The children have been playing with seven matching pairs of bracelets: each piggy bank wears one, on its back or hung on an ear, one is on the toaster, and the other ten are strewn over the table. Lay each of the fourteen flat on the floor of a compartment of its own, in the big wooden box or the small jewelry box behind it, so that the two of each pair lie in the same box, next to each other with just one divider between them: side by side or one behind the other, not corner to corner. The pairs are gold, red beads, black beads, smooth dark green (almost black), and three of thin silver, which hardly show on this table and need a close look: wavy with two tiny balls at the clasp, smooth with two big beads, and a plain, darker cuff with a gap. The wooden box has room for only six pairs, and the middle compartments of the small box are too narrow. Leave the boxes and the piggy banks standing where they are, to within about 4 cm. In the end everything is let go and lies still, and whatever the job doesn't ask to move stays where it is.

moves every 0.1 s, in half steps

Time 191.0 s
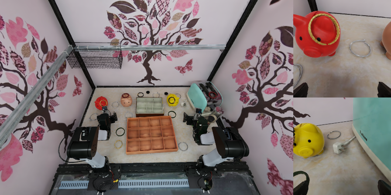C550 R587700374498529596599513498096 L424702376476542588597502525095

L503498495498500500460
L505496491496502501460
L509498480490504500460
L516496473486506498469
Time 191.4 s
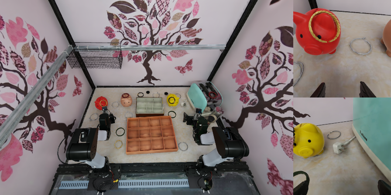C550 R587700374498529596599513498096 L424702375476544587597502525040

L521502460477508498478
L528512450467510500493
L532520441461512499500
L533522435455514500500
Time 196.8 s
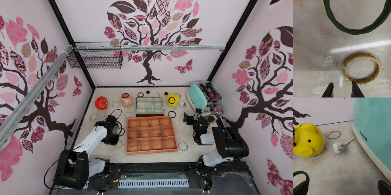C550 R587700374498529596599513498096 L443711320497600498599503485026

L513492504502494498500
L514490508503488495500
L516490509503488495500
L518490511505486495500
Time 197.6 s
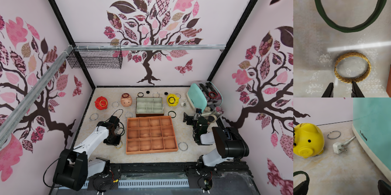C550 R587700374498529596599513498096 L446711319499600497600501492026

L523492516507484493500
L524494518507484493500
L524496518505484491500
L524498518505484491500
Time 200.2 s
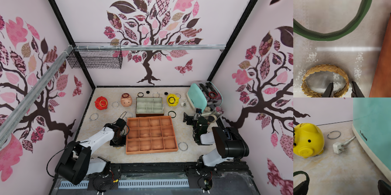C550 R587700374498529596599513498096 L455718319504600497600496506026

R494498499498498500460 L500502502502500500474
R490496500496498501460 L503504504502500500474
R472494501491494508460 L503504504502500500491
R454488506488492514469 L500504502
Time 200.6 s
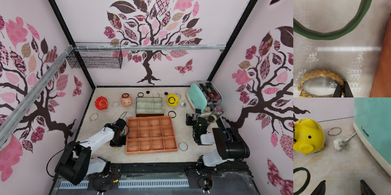C550 R585701373496533594599514499041 L455718319504600496600497505005

R437490511481492528478 L496492499498498500500
R433500512470496536493 L491480497
R438514507456504540500 L487458498
R445522502448508540500 L486434502502496498496
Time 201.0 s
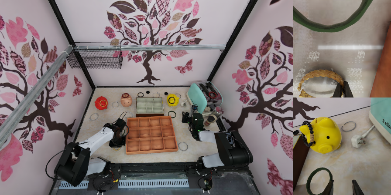C550 R574699376486543589596529501027 L454716317503600495600497505005

R457528495441514537500 L508406511509492494496
R466532492437520533500 L530390509511490494496
R473532486434522528500 L563400499507490495496
R476536482431524522500 L588416491503490493496
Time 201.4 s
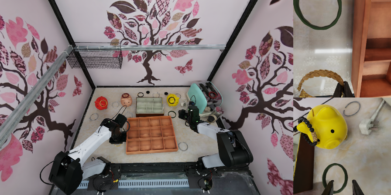C550 R568700378483561577589543486027 L461700319507600502600493504005

R482544477426526515500 L597450485499488494496
R485550470422526510500 L600476489497484494496
R490546467423526503500 L588498491495484497496
R494540465425528499500 L580508494497486496496
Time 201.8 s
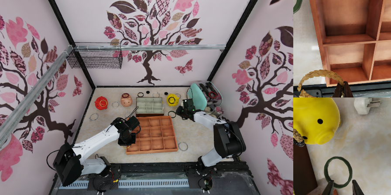C550 R564703380485582555584540463027 L475698314506600498600494503005

R496536464426526495500 L565510501501486494496
R498530464430526492500 L554512505503488493496
R502528463433522489500 L538508509503490495496
R503524461439520488500 L524508508502492498496
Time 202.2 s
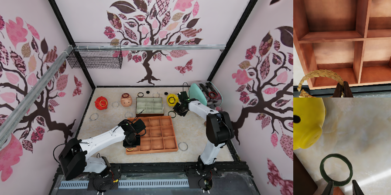C550 R562707381490595530579526444027 L481701312506600497600494505005

R504522463445516487500 L516502509502494498496
R504518463449514487500 L512498510502494498496
R504514467455512488500 L510498510502496498496
R505512469461510487500 L510496510
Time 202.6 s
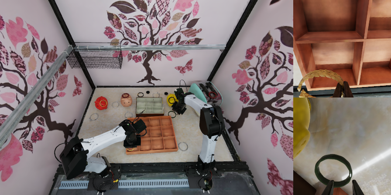C550 R561709381494599512576512436027 L481701312505600496600495506005

R505510471467508487500 L510496510503496495496
R505510471472506489500 L510496510503496495496
R506510475478504490500 L512496510503496495496
R506508479482502491500 L510496508
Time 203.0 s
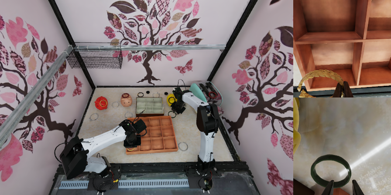C550 R560710380497600503574505433027 L481701313506600497600494506005

R507504481486502492500 L510496508
R507502483489500494500 L510496508
R505502483491500494500 L510496508
R505502485491500494500 L510496508
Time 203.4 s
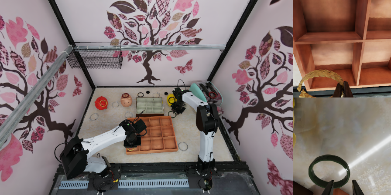C550 R561711380497600502574503433027 L482701313506600497600494507005

R505502485491500494500 L510496508
R505502485491500494500 L510496508
R505502485493500493500 L507496507
R505502485493500493500 L507496507
R506502487493500495500 L505496505
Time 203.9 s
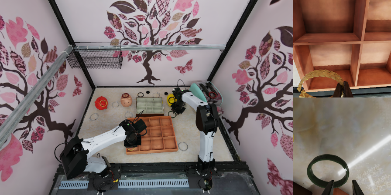C550 R561711380498600501574502433027 L482701313507600497599493508005

R504502487493500495500 L505496503
R504502489493500495500 L503496504
R504502489493500495500 L503496504
R505500491495500495500 L505496503
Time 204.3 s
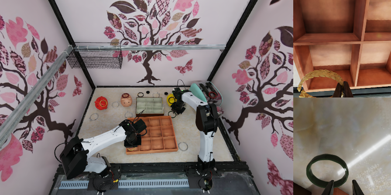C550 R561711379498600500574502433027 L482701313507600497599493508005

R504500489495500495500 L505496503
R505500491495500497500 L505496503
R505500491495500497500 L503496504
R504500489495500497500 L505496503
R504500489495500497500 L503496504
R504500489495500497500 L503496504
R504500489495500497500 L505496503
R504500489495500497500 L505496503
R505500491 L503496504
R503500493 L503496504
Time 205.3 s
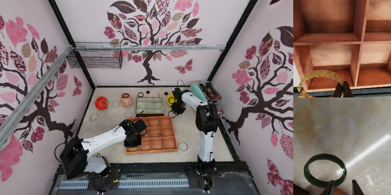C550 R561711379499600499574500433027 L482701313507600497599493508005

R501500496 L503496504
L503496504
L503496504
L503496504
L505502505
R500502498 L506508509502502500496
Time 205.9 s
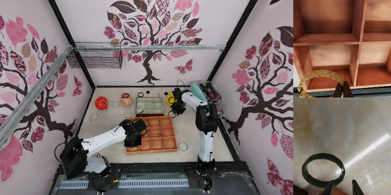C550 R561711378499600498574499433027 L483701313507600498599493508005

L503510508
R500504500 L503514508
R500506500 L501518506502502500496
R500506500 L499520504
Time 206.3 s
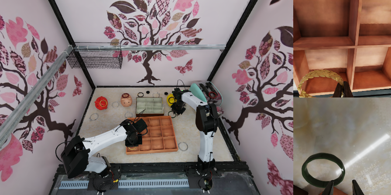C550 R561711378500600498574499433027 L484702315509600499599491508005

R500508498500498500500 L496524501
R500510498 L491530497
R500512498500496500500 L489532496
R500514498 L489532496
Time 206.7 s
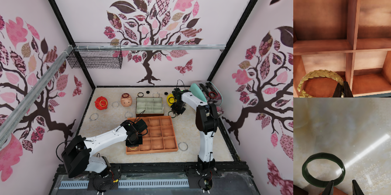C550 R561711378500600498574499433027 L485704315510600500599490508005

R501516496500494500500 L489532496
R501516496 L489530496
R501516496500494500500 L489532496
R500514498500494502500 L489532496
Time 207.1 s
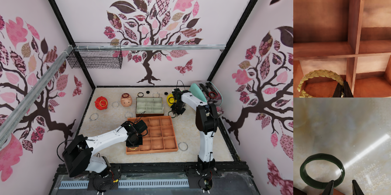C550 R561712378500600498575499433027 L485706315510600500599490508005

R500516498500494502500 L489530494
R500516498500492502500 L489530494
R499516496500492502500 L489532494
R499514496500494502500 L489532494
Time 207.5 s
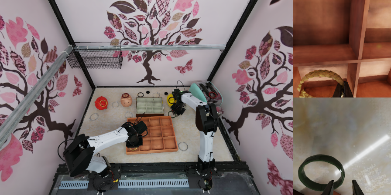C550 R561713378500600498576499435027 L485709315510600500599490508005

R499514496500494502500 L489532494
R500514498 L489530496
R500514498 L489530494
R500514498 L489532494
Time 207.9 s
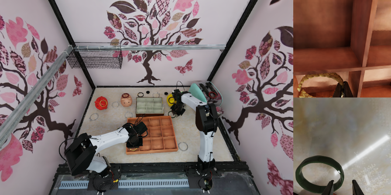C550 R561714377500600498576499435027 L485711315510600500599490508005

R500514500 L489532494
R500514498 L489530494
R500516498 L489526494
R500518498 L489524494
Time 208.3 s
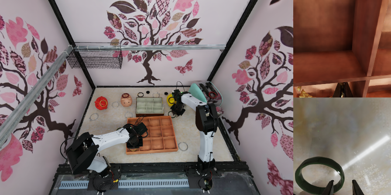C550 R561714378499600499576500435027 L485714316510600500599490508005

R500518498 L486522492
R500520498 L486520492
R499522496 L486518490
R499522496 L486516492
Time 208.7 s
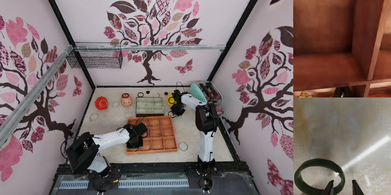C550 R561715378499600499576500435027 L485714316510599500599490508005

R499526496 L486516490499502504496
R499528496 L484516491497504505496
R499528496 L484516491497502505496
R500528498 L484514491497502505496
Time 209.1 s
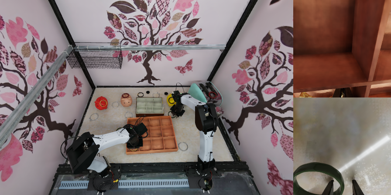C550 R561718377500600499576499435027 L485715316510599500599490507005

R498528498 L486514490497502505496
R498526498 L486514490497502505496
R500500500500500500500 L500500500500500500496
hold
R500498500
hold
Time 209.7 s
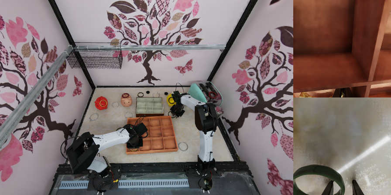C550 R561718377500600499576500435027 L485715316510599500599490507005

R500504500500500500473 L500500500500500500514
R498508502500500500473 L500500500500500500507
R498508502502500502490 L498492498
R498508502502500502493 L495484497498500500500
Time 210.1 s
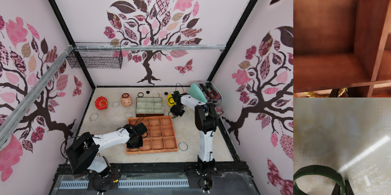C550 R561718377500600498576499435008 L485714316510600500599490507012

R498490502502500502493 L495468495
R498472502502500502493 L493452493
R499452504507498503493 L491444494498500502500
R497430509513498504493 L488442492
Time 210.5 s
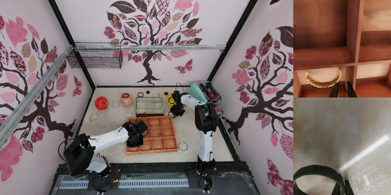C550 R561717377500600498576498435008 L486707316511599501599489507012

R493414517523492506493 L479452496494500509500
R490396526534486508493 L472458503492500512500
R478384534544470508493 L449460519491504516500
R468382538550454505493 L429460533489510520500
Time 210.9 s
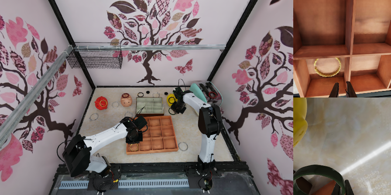C550 R560705379497600510580508441008 L484699320509600501599490509012

R444388540553432499493 L399474548493518519500
R428394539554416493493 L376486554497528517500
R410406540551404487493 L365510554505530515500
R400408544552398483493 L370524556510532512500
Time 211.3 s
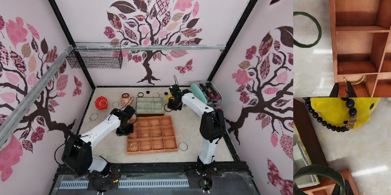C550 R549694382493596526597513478008 L466697331504600500600496506012

R391410548551394479493 L384538547510530510500
R384418547551392477493 L396550545508528509500
R380434544548392473493 L414552542504524509500
R375460542545394468493 L428556539497520509500
